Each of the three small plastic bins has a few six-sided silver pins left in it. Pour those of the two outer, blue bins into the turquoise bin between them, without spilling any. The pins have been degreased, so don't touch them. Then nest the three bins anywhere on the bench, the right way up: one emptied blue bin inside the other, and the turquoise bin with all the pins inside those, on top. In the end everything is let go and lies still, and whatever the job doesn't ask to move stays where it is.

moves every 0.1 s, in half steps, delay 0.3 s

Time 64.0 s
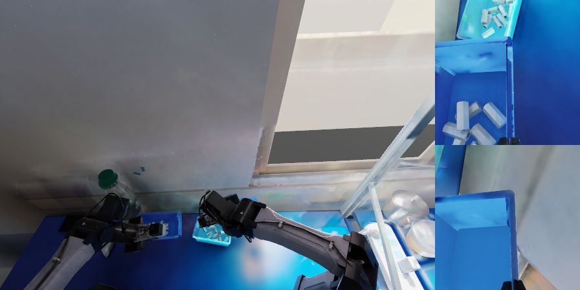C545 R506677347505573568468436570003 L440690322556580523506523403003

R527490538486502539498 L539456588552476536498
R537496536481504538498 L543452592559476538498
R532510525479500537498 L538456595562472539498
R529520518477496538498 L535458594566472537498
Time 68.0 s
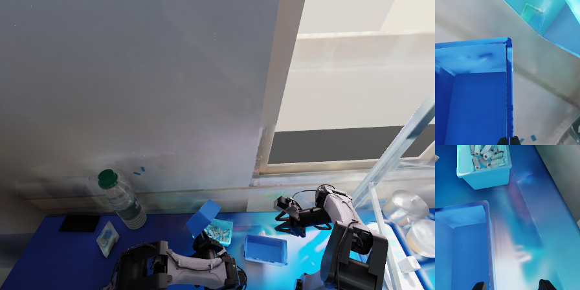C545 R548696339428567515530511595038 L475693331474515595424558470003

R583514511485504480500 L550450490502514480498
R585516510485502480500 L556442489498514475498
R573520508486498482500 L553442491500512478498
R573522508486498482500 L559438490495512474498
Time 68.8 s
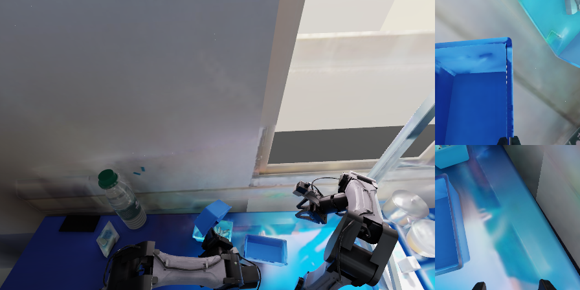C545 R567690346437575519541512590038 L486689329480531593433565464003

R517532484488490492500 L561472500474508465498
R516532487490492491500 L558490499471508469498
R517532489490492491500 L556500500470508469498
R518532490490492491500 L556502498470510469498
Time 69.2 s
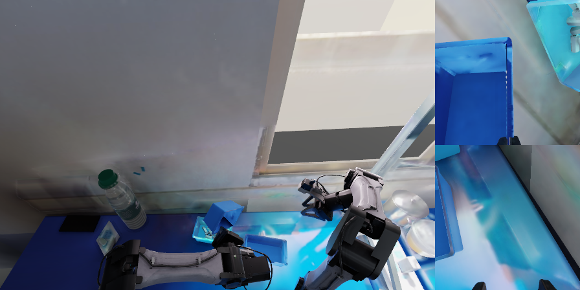C545 R571690347438577518543513589038 L498685326492553585445568453003

R518532490490492491500 L557500495469510468498
R518532490490492491500 L558490499473508462498
R518532490492492492500 L560480503476506458498
R518532492492492492500 L559474505476504454498
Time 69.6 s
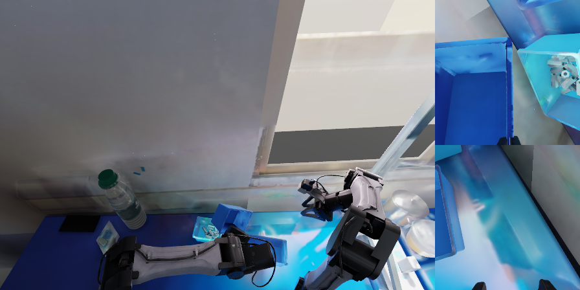C545 R571690347438577518543513589038 L504689325502571570450561439003

R517528493492494492500 L560466507477504451498
R517526493492494492500 L560462509478502448498
R515524494493494494500 L559458510479502446498
R515524494495496493500 L556460509479502446498
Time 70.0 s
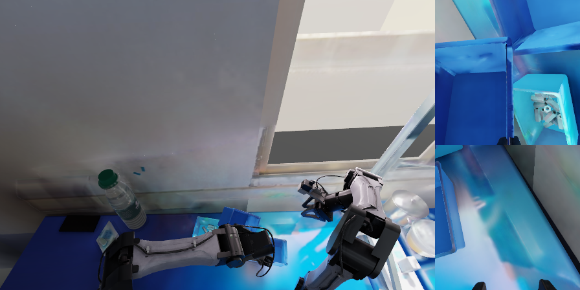C545 R571690346439577517542514590038 L510692323513582555456555429003

R515522494495496493500 L551466509477502447498
R515522494495496493500 L549474508477500447498
R515522494495496493500 L550480509475500446498
R515522494495496493500 L550478509476498443498
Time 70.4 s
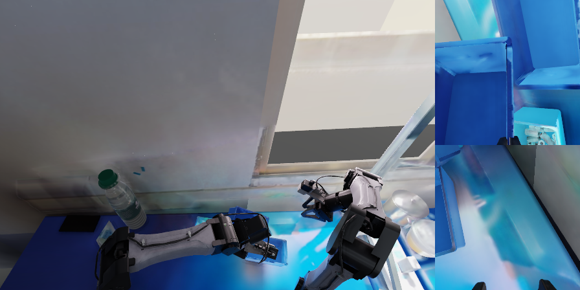C545 R571691346439577516542514590038 L517691323530587540465549420003

R515522494495496493500 L550472509476498443498
R512520497496496495500 L545462509486496452498
R508516499497496497500 L545456509489496453498
R504510500 L543456510489496453498
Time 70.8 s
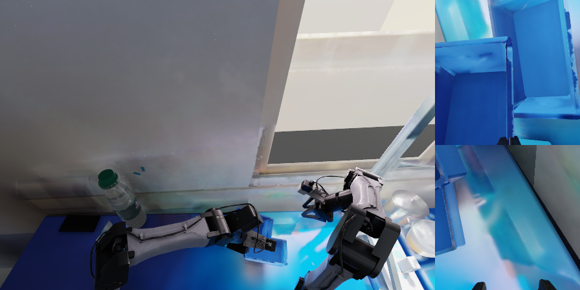C545 R572691346440578515541514590038 L520695323547585522472538412003

R504506500 L533460512494494459498
R503504503 L521466515498494470498
R503504503 L514466512505494481498
R503504503 L511468511506494484498
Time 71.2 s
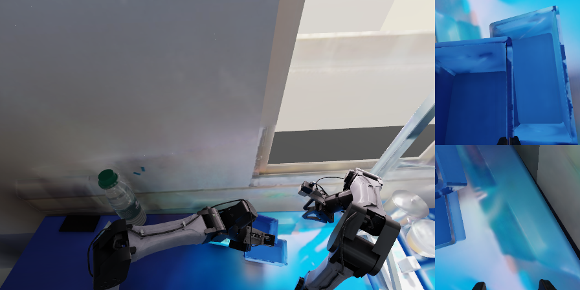C545 R573693345440579513540516590038 L524696323559580512476531408003

R503504503 L507468512507494486498
R503504503 L508468514510492487498
R503504503 L506470515510492487498
L507470517510492487498
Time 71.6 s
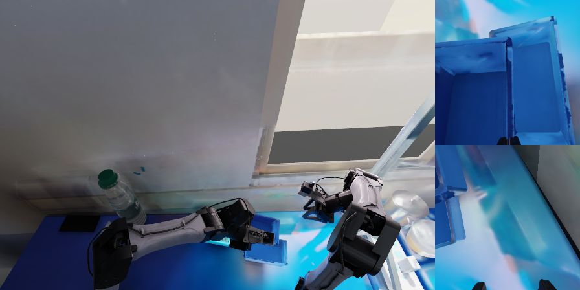C545 R573693345440579513540516590038 L525696322561579509476530408003

L507470517510492487498
L507470517510492487498
L507470517510492487498
L507470517510492487498
L507470517511492489498
L507474517509492490498
L506484515508494492498
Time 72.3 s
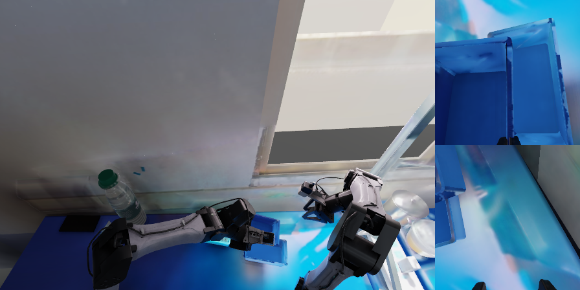C545 R573694345440579512540516590038 L525695322562578509476530407003

L505494513507494495498
L503498512506494498498
L503496512506494498498
L502496510506496498498
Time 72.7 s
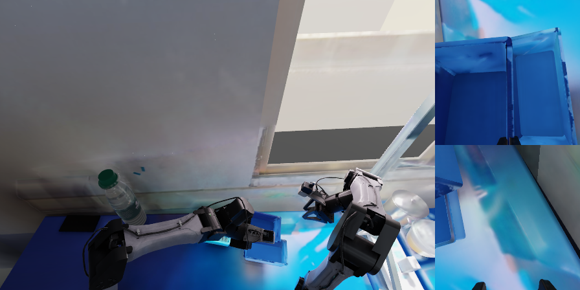C545 R573694345440579512540516590038 L526692322565576511478532408003

L502496510506496498498
L502496510506496498498
L502496510506496498498
L502496510506496498498
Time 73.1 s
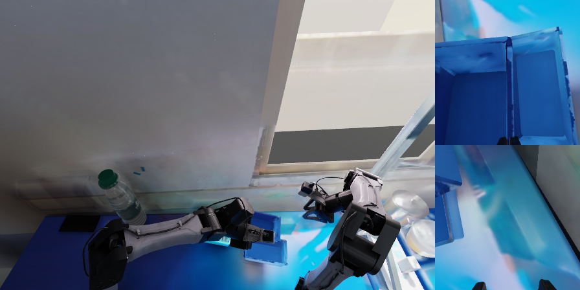C545 R573694346440579513540515590038 L526693323565576512479532408003

L502496510506496498498
L503494507
L502494506
L502494504
L501496502
hold
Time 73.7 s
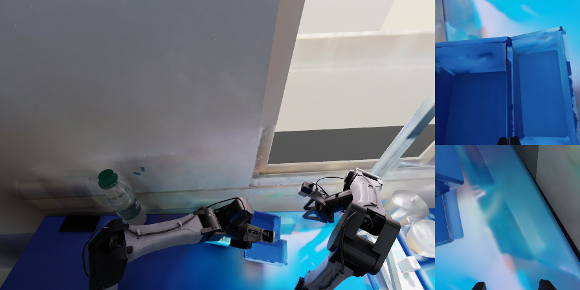C545 R573694346440579513540515590038 L526692323565575513480534408003

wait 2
L511514476501502502498
L521530452500504504498
L520530455
L525548446498506505498
L525566450499506509498
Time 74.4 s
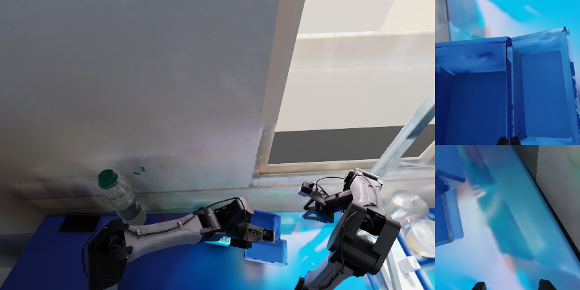C545 R573694346440579513540515590038 L526693323565575515481535408003

L518566466499504509498
L520568465498504510498
L521570463498502510498
L522572460498500510498
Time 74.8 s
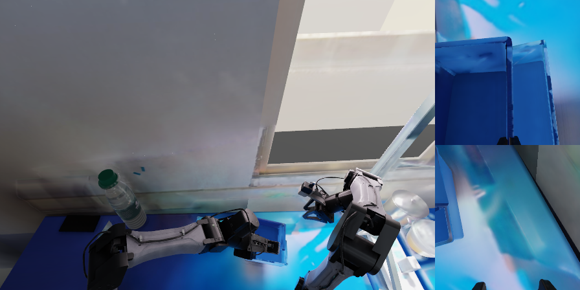C545 R573694346440579513540515590038 L530695315566574513477536409003

L522574456498500510498
L525568457499500509498
L527562462499498507498
L523566466498498505498
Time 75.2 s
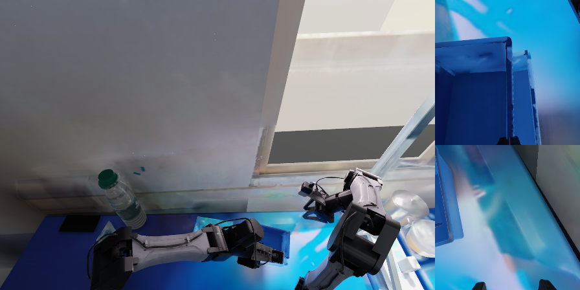C545 R573694346440579513540515590038 L533698309566574512476536410003

L517572469494500502498
L508566483490500496498
L502560495483502490498
L502562499477502492498
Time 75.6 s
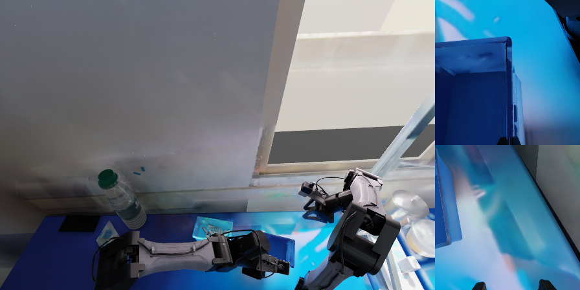C545 R573694346440579513540515590038 L536701304567573512477536409003

L504560498472502495498
L511544500470502495498
L514542496469504498498
L510544493466506506498
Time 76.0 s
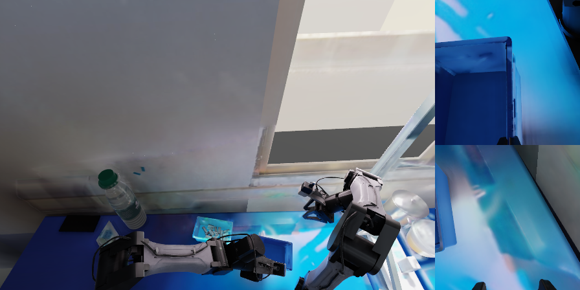C545 R573694346440579513540515590038 L534706305570571510480532407003

L508542492465506510498
L508540494466506512498
L508538492468506511498
L503540488474506511524
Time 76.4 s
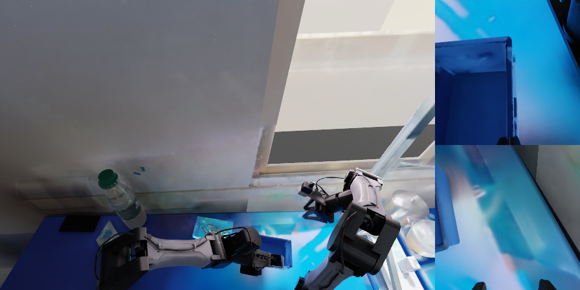C545 R573694346440579513540515590038 L535708307572570501482520404003

L500542485479506513524
L499542483484506513517
L500542485486506513500
L499546487488506514500
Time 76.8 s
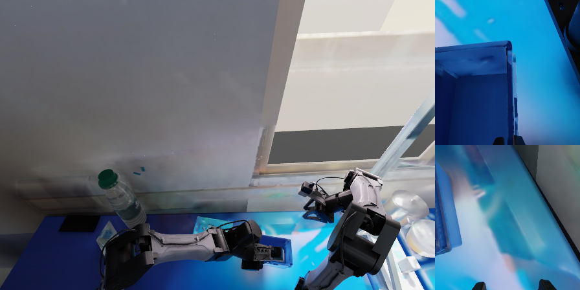C545 R573694346440579513540515590038 L536707308572569495482512402024

L497548488488504514500
L482506494493504509513
L470462500496506506513
L443454509497504508508
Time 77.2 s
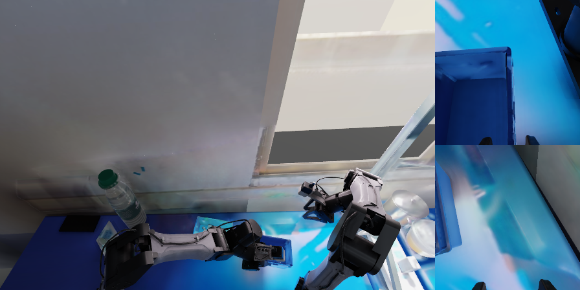C545 R573694346440579513540515590038 L536706307573569494482511402025

L423446513499504507500
L420466510498504510500
L412496507495506515500
L410512508494506518500
